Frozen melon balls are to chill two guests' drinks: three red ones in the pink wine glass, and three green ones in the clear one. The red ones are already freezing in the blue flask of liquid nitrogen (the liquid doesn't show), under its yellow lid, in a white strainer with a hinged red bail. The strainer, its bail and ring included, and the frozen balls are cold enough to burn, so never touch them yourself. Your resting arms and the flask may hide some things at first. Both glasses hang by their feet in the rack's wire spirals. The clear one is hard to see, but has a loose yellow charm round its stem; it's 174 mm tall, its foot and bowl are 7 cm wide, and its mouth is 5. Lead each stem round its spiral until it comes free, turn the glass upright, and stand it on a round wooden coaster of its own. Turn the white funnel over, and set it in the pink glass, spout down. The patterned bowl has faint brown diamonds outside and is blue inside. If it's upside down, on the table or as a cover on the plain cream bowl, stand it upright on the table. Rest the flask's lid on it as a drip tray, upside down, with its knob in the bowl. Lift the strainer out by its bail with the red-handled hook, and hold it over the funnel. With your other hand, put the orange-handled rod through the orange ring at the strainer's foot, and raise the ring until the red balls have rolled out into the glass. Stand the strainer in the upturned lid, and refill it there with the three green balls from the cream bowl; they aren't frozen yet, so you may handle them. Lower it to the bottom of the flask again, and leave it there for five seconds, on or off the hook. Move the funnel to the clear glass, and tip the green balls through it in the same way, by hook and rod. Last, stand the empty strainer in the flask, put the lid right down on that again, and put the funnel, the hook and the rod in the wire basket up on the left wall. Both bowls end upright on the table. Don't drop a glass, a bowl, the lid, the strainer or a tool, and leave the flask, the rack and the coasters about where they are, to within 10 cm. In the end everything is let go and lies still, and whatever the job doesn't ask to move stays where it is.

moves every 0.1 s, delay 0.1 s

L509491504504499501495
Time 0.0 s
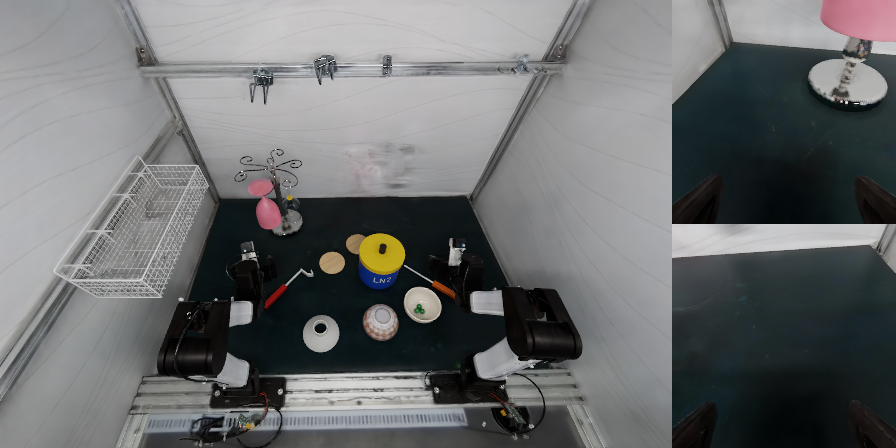C550 R600707388498548588600505499093 L435703383480539590598501522093

L517482508507498502495
L530466515514496504488
L534452521520493504491
L535440526524490505487
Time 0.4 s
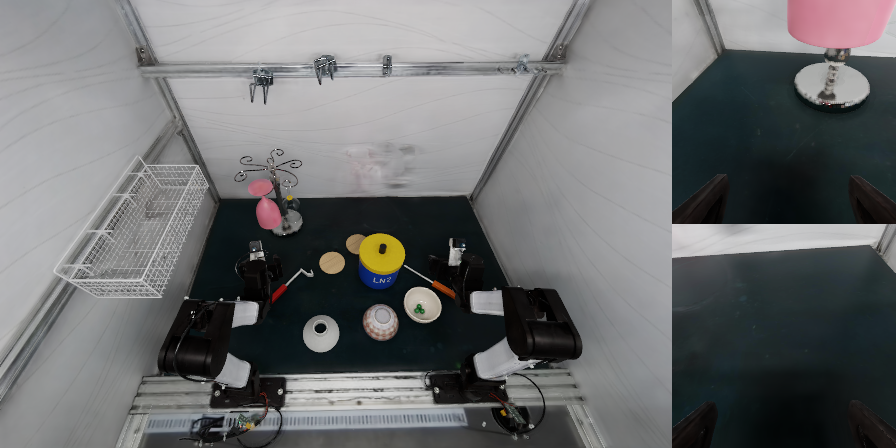C550 R600707388498548588600505499093 L443700384481535592598504519082

L532435526526487504491
L531435524527486504486
L530436522527486504491
L531437521526486505487
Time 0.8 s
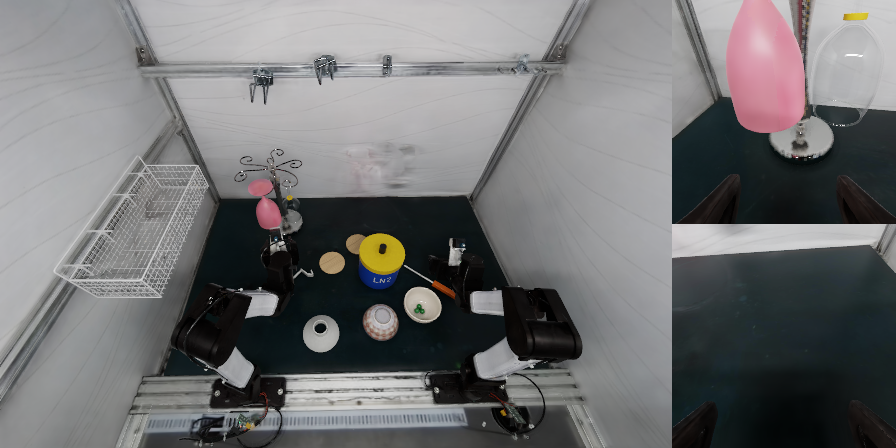C550 R600707388498548588600505499093 L458685393475512596597504525066

L531436519526487505491
L526442515523488504490
L521450510520489503495
L509466504513492502500
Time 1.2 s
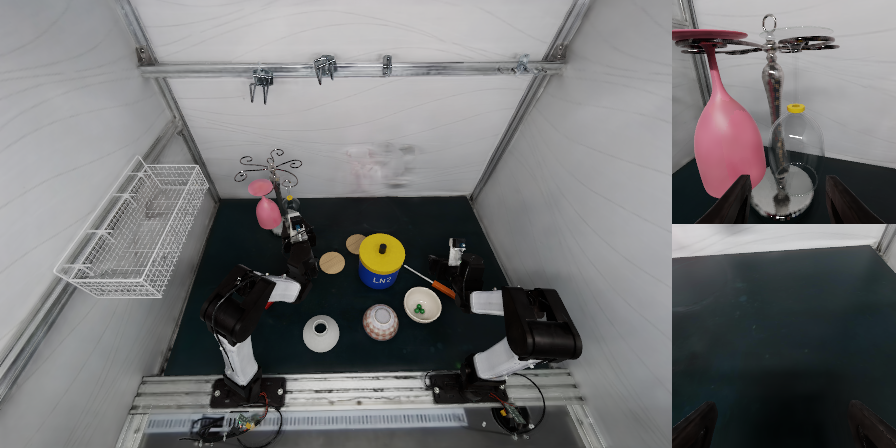C550 R600707388498548588600505499093 L470669401467488594594503534052

L502479501508494501500
L498489498504496501500
L499494500502498500500
L501496501
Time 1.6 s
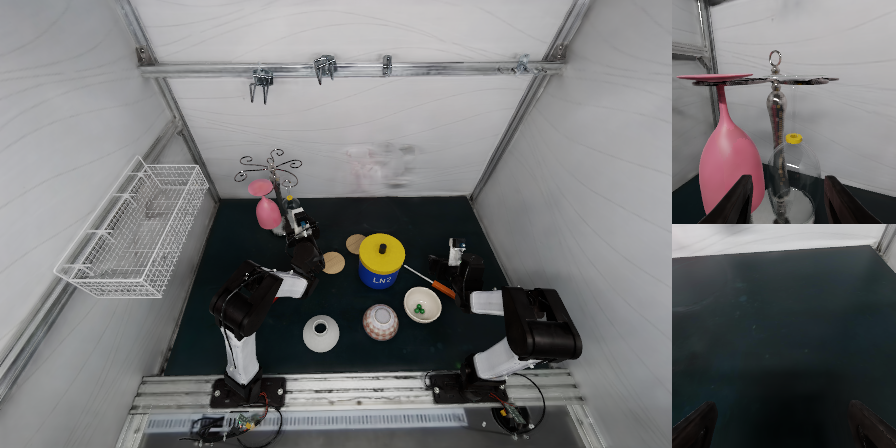C550 R600707388498548588600505499093 L471663401462480590592501539051

L502498502
L502498502
L502499501
hold
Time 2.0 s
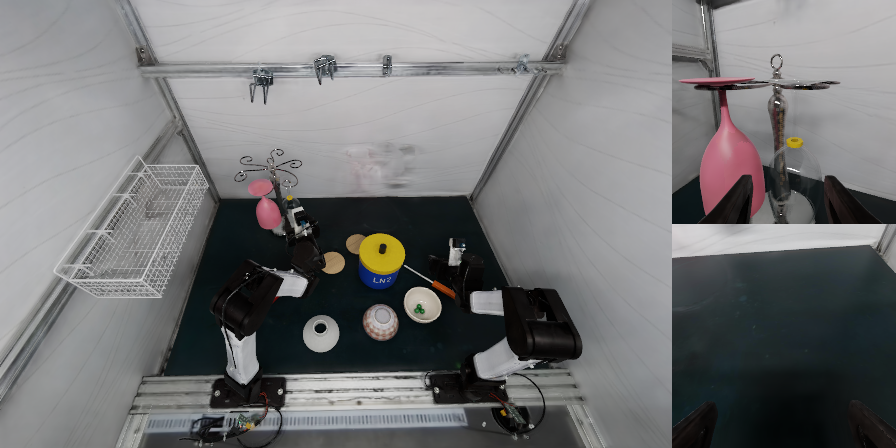C550 R600707388498548588600505499093 L471662402461480590592501540051

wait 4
L498498510501497501492
L497496520501494501492
L496495527502492501488
L494496528501491501492
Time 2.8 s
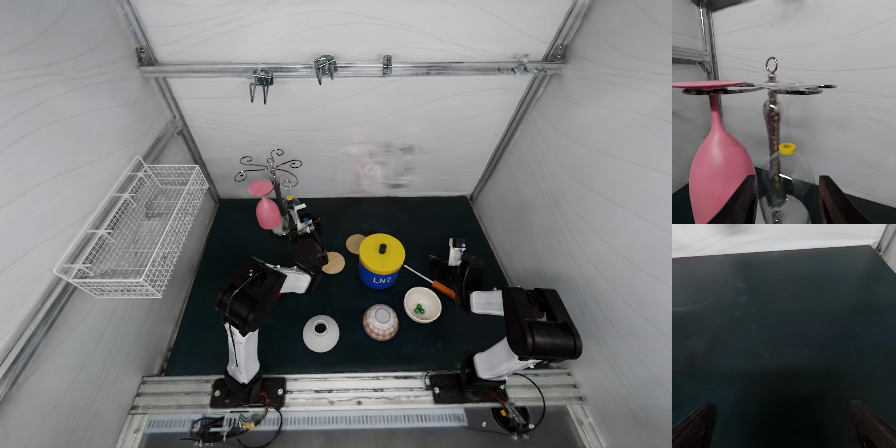C550 R600708388498548588600505499093 L473661405460478589591500541042

L490498518500493502500
L490500509499495502500
L491502502498497501500
L493502501
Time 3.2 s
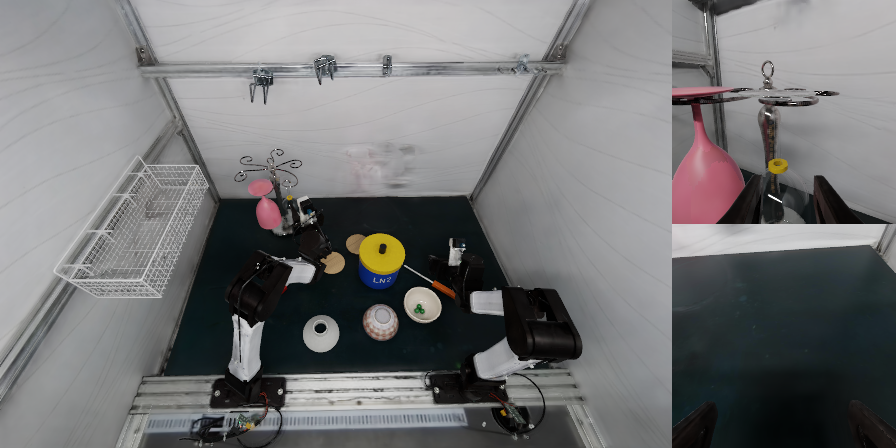C550 R600708388498548588600505499093 L472660411455476586589500546036

L494501501
L494501502
L494499506500500500500
L495497511501502499500
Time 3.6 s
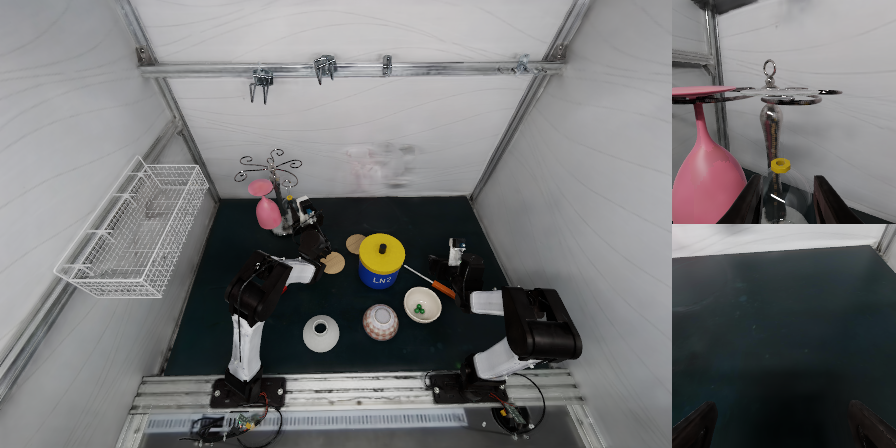C550 R600708388498548588600505499093 L471660411454477586588501547036

L494495516502503498500
L495494521502504499500
L495497523500504500500
L495499524499504500500
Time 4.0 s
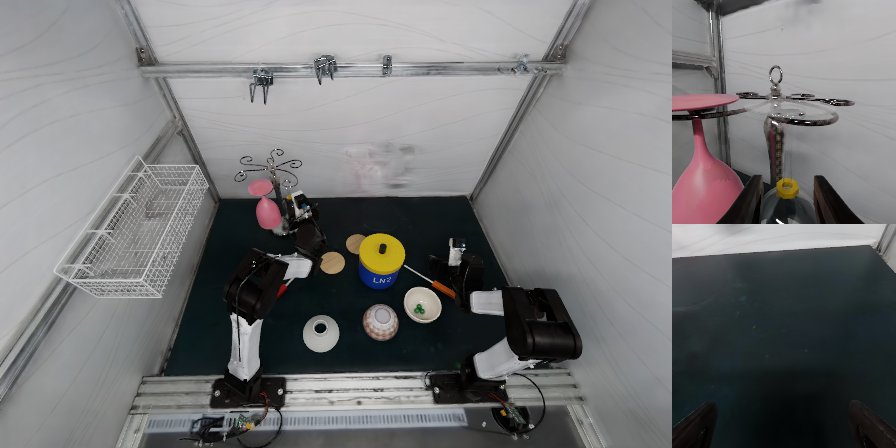C550 R600708388498548588600505499093 L467657416453476585588498548036

L497501522499504500500
L499501519499504500500
L500504513498502502500
L500505507497500503500
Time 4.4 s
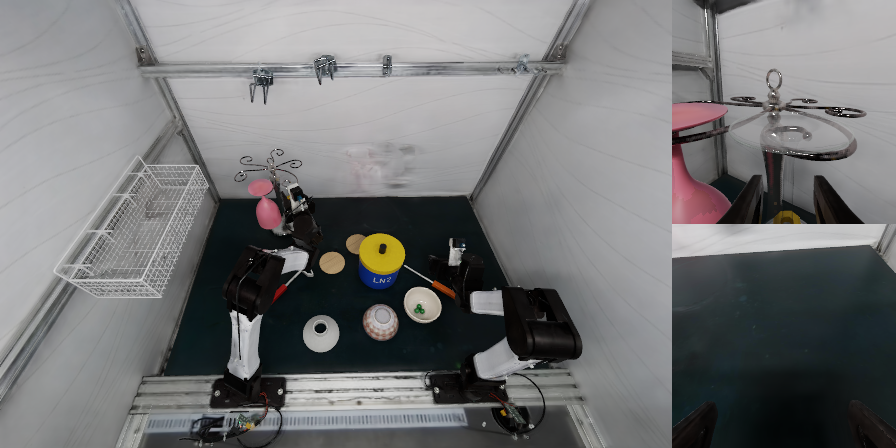C550 R600708388498548588600505499093 L465656421453476585588498548036

L501505503497500503464
L502504502498501502464
L502502502499501501484
L502503502499501501494
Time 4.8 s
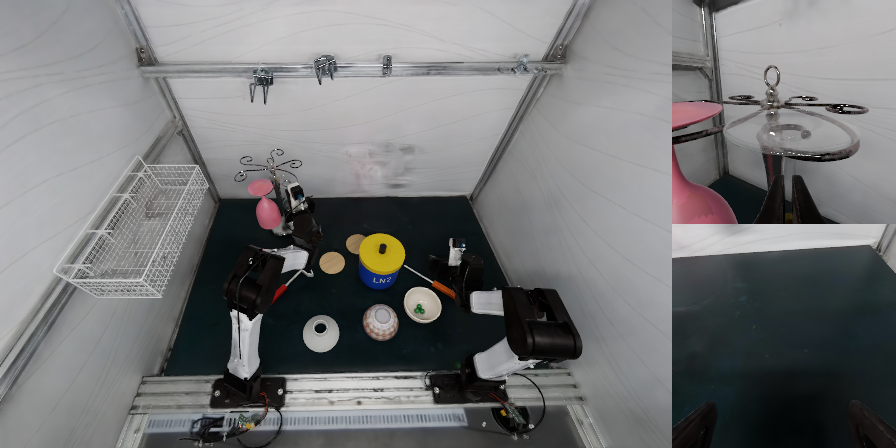C550 R600708388498548588600505499093 L464657422453477585588500548006

L502502502499501501494
L502502502499501501494
L502498503500501501494
L502494503501501500494
L502494503
L502494502
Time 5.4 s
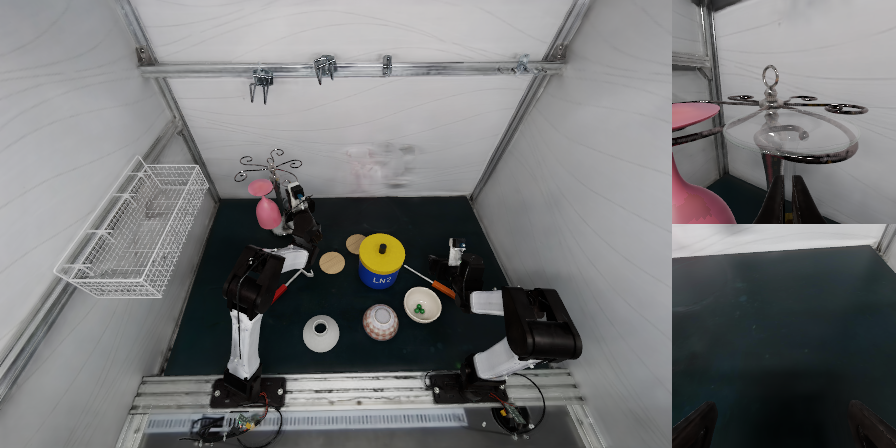C550 R600708388498548588600505499093 L465657422453477585588501548006

L505494501504503496494
L510493500507505492494
L511492500509506489494
L512491500510507487494
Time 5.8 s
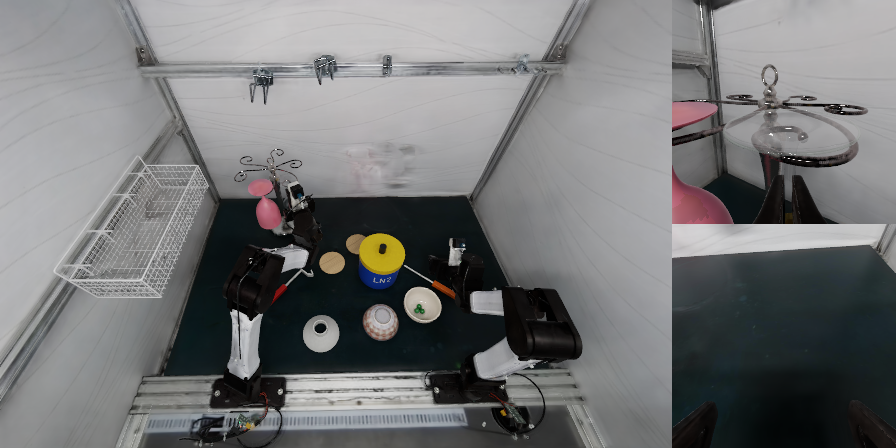C550 R600708388498548588600505499093 L465657423453477585588497547007

L511490500511507486494
L511490499511507485494
L511490499511506486494
L510489499510506487494
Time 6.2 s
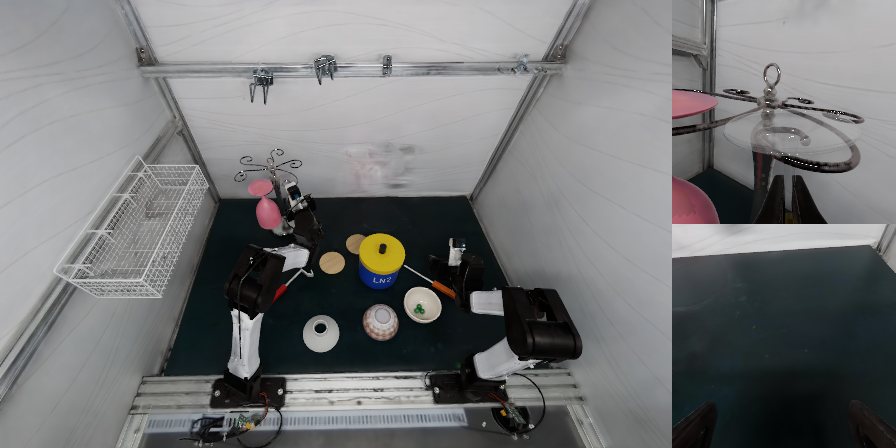C550 R600708388498548588600505499093 L466656423454477586588484544007

L506490499508504491494
L501491499506502495494
L498491499504500498494
L499491499504500499494
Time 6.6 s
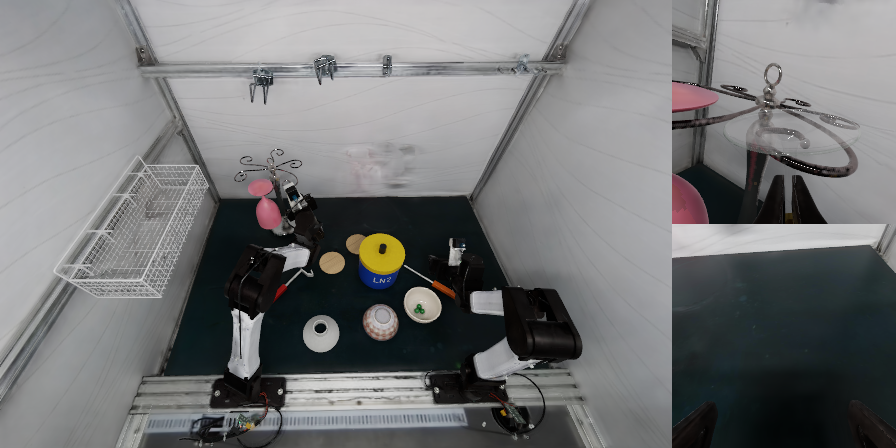C550 R600708388498548588600505499093 L466656424454477586588479542007

L501491499504501499494
L501491499504501498494
L501491498504501498494
L501491498504501498494
L501491498504501498494
L501491498504501498494
L501492499504501498494
L501492499503501499494
L501494499
L501497499
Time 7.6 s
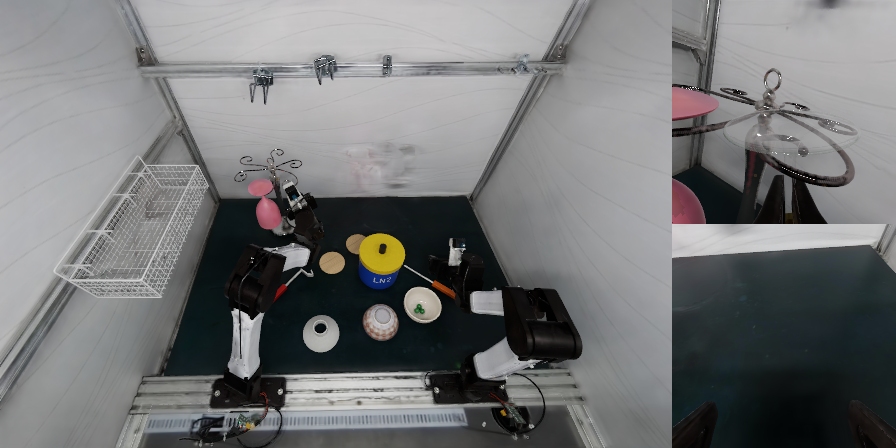C550 R600708388498548588600505499093 L466654424454475585588477541006

L500498499
hold
hold
hold
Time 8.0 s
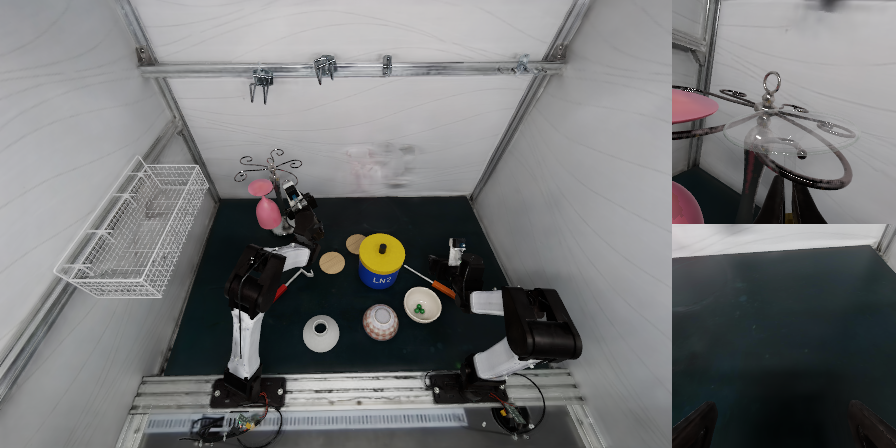C550 R600708388498548588600505499093 L466654424454475585588477541007

L497490492502499501494
L494481485505498501494
L492481483504498503494
L491482483503497505494
L495493492500497505494
L499505501497498505494
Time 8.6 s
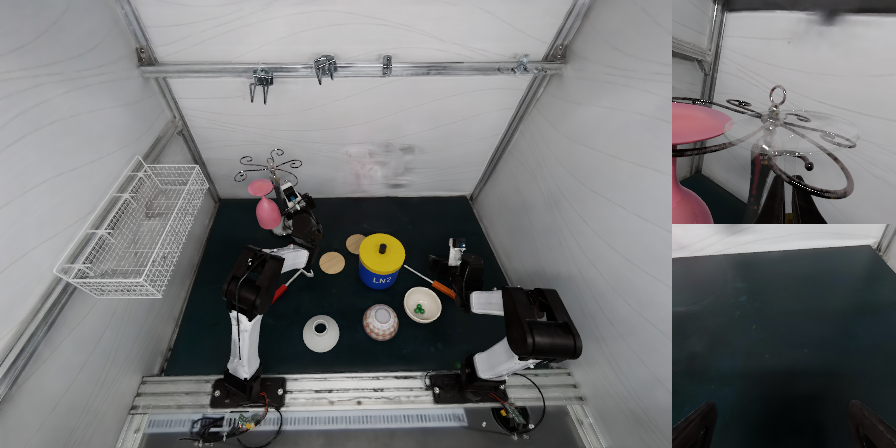C550 R600708388498548588600505499093 L465650420454471584588477541006

L500509503496498504494
L500508502496499503494
L500508502497499503494
L500508502497499502494
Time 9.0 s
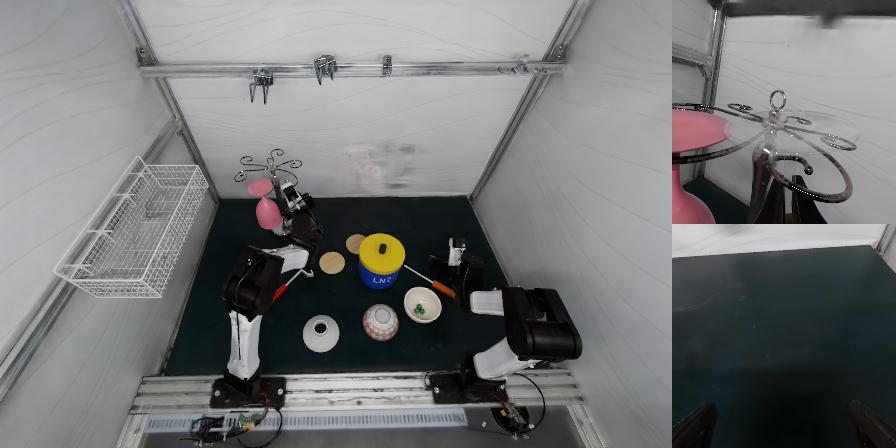C550 R600708388498548588600505499093 L465650420454471584588479542007

L500508502497499502494
L500508502497499502494
L507508499497501502494
L515507496497503502494
L518507497497503501494
L519507499498503501494
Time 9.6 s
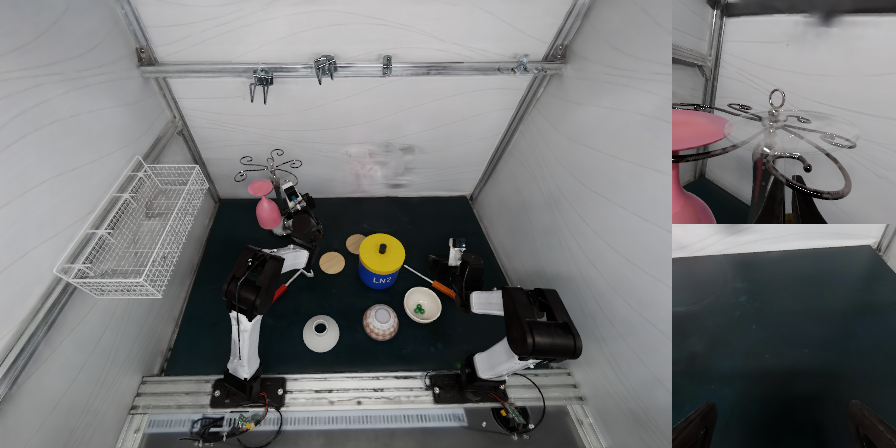C550 R600708388498548588600505499093 L467651420455471584589480541007

L519511504497503501494
L517517508497502502494
L515514510
L514509510499501500494
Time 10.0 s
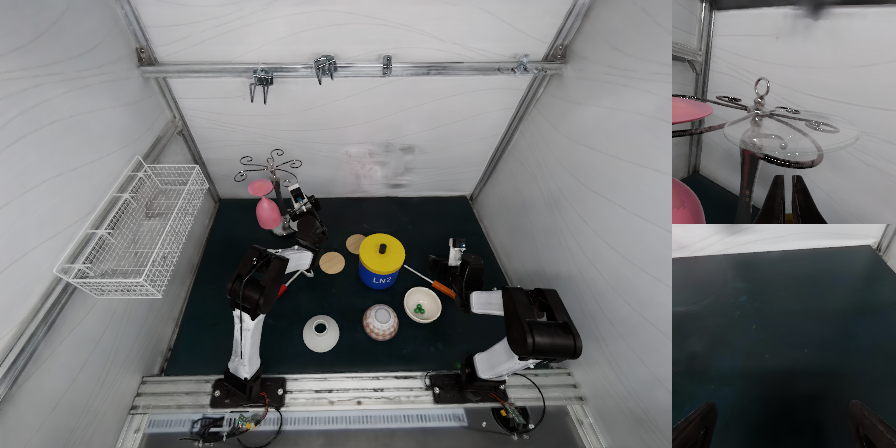C550 R600708388498548588600505499093 L471655422457472586590483540007

L505501510501500499494
L497499513502498499494
L495501514
L495501515501498499494
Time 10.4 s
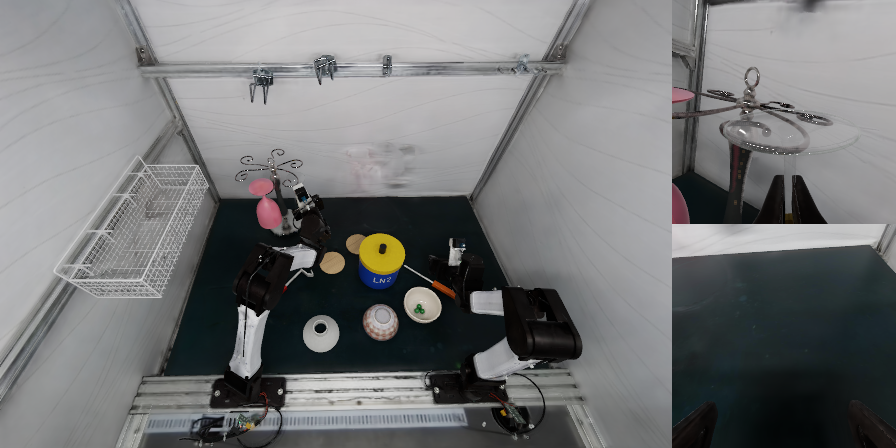C550 R600708388498548588600505499093 L472655425456472585590481540006

L494501513501498499494
L493501512501498499494
L488503511501497500494
L485503511500497500494
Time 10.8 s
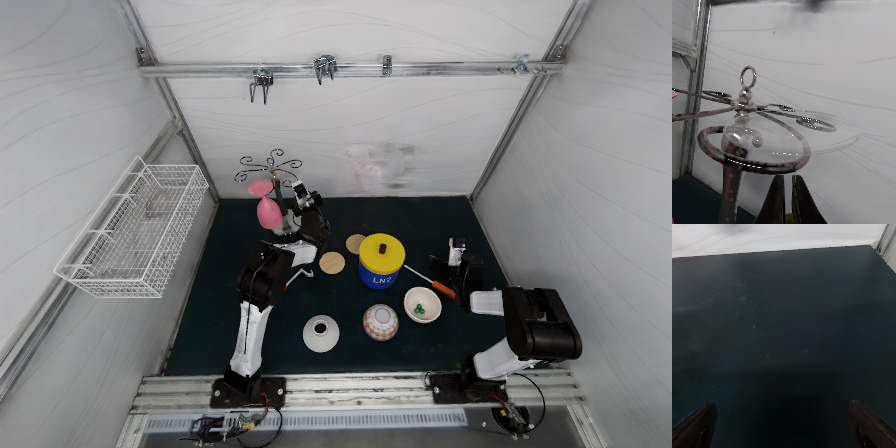C550 R600708388498548588600505499093 L471655428454470584589480541006

L480495503501496500494
L477488495501496499494
L478489490500497499494
L479489486499497500494
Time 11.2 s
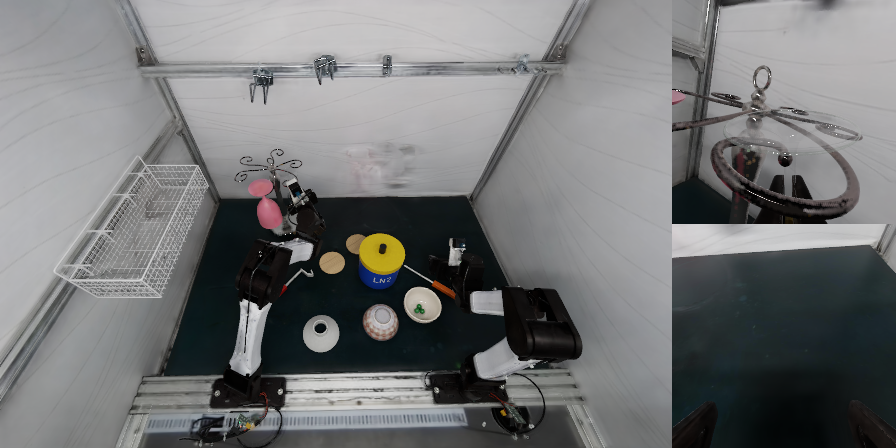C550 R600708388498548588600505499093 L465656430451470582587480545006

L480488481
L482488479499498500494
L492488476499500499494
L500488476499502499494
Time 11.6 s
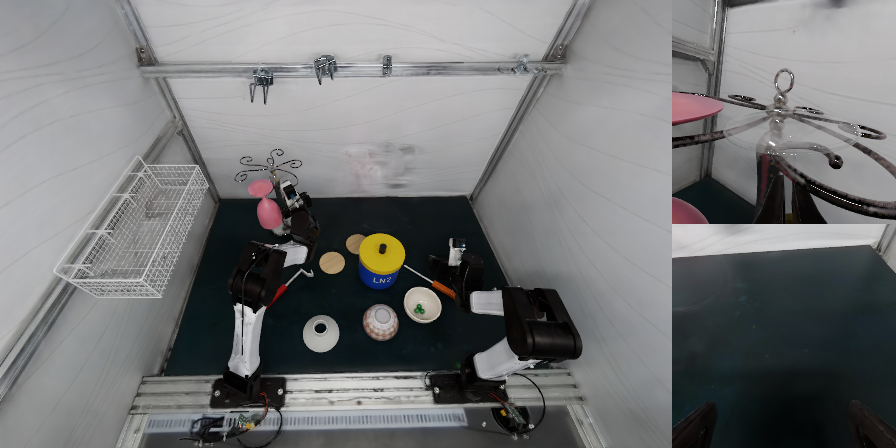C550 R600708388498548588600505499093 L461656426451472582587483546006

L504487478
L505488479500502499494
L507489480
L507490480500502499494
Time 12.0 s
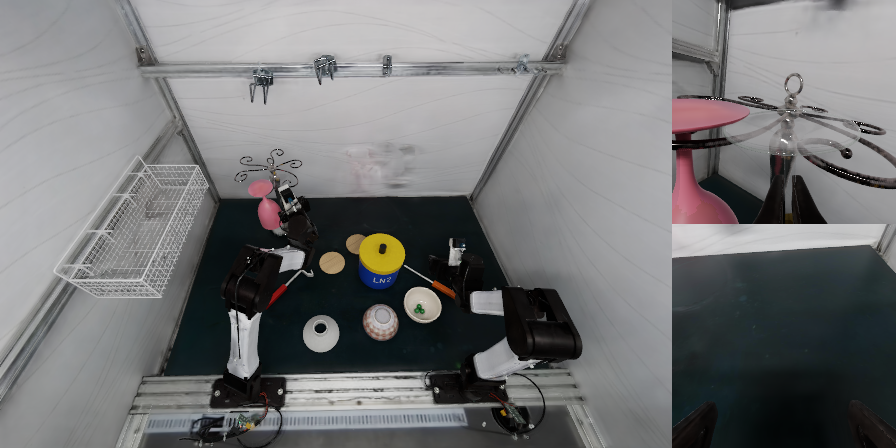C550 R600708388498548588600505499093 L461656420453474584588485545006

L506488479500502499494
L505488479500502498494
L503488483
L503489484501501498494
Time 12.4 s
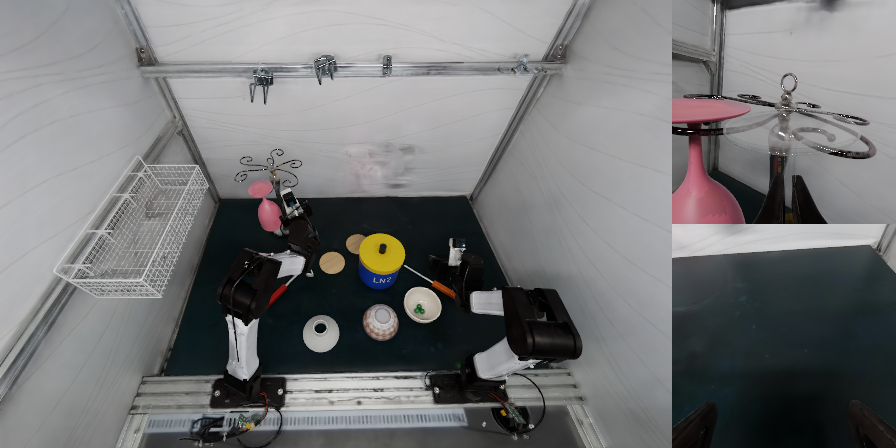C550 R600708388498548588600505499093 L464655416455475586589487543006

L502491485501501498494
L502493484500501499494
L501491486
L497490489
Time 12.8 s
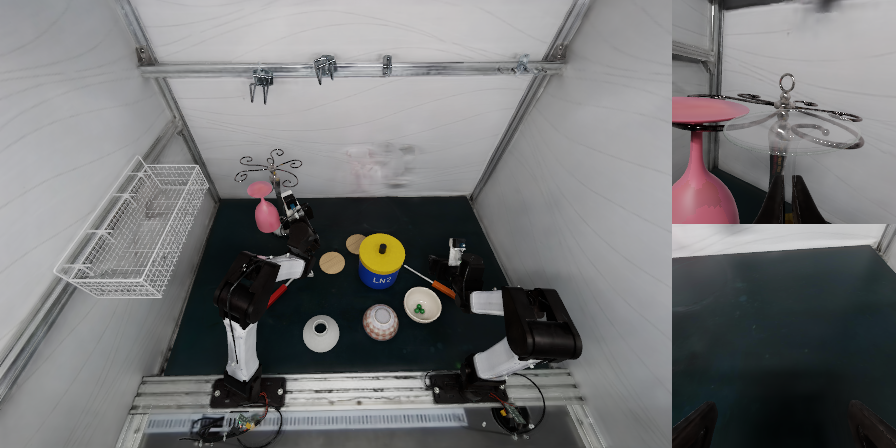C550 R600708388498548588600505499093 L465655413457475587590488542007

L493490492502499498494
L491491494502498498494
L492491494502498498494
L494491494
L494491494
L494491494
L494491494502499498494
L494491494
L495492494
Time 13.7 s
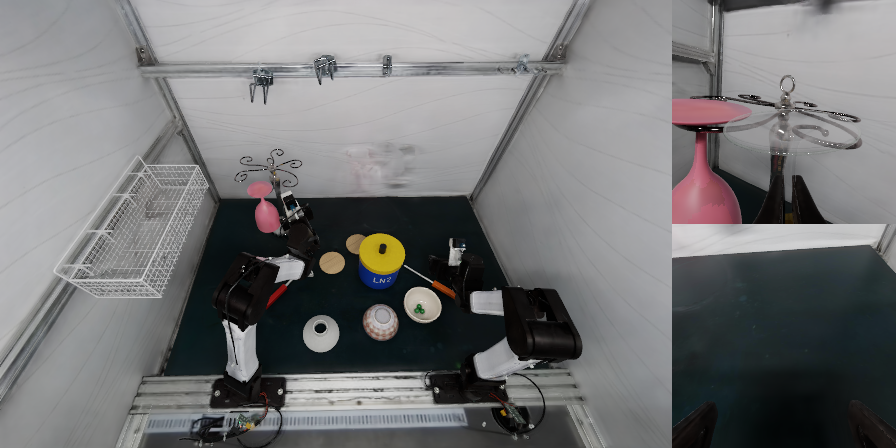C550 R600708388498548588600505499093 L464654413457475587590487542007

L495494496
L497498498
L498502500
L499502500
